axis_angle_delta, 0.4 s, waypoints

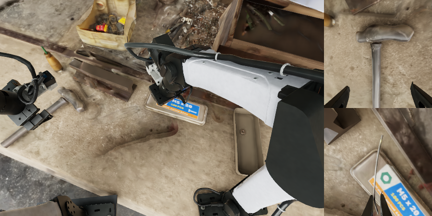R 342 -44 65, 25 14 -96, 47 -88 -1, 9. L 316 342 95, 39 -4 -92, -70 -66 -27, 88. Camera 48 4 562, 45 -8 -89, -9 -100 4

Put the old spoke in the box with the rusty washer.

right position: -7.0 -10.7 3.0; rotation: -0.04 0.10 -0.99 16.9; gripper: 0.0
left position: 0.3 0.3 3.2; rotation: 0.17 -0.96 0.20 3.7; gripper: 9.2
